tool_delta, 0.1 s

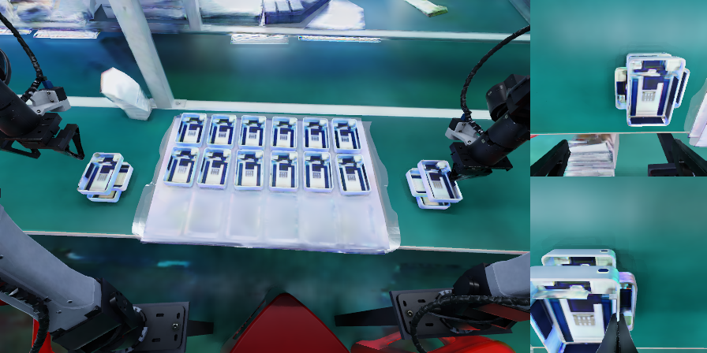R 454 508 307, 0 100 -2, 100 0 -3, 2. L -430 434 312, 0 100 -1, 100 0 -4, 92. Camera 566, 1 86 52, 100 -1 0

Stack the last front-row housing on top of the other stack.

R502499500501500500498 L502500502500499500501
